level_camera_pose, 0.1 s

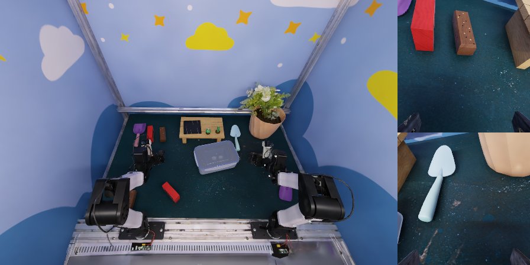R 360 813 500, -18 52 83, 98 19 10, 84. L -227 806 495, 12 55 83, 97 -25 3, 86. Camera 880, 2 78 63, 100 -2 0
R590703375482552583598519510084 L443702374512555583597475503086

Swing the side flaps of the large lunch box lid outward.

R585699376462552577589542515077 L450699372531560574591458496081
